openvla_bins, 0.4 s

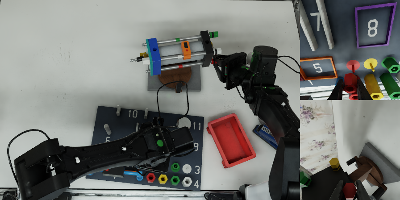R 206 -121 964, -48 -46 74, 9 82 57, 19. L 1 184 928, -2 35 94, 98 19 -5, 20. Camera 990, 1 -34 -94

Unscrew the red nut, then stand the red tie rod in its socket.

128 128 128 128 128 128 0 127 128 128 128 128 128 0
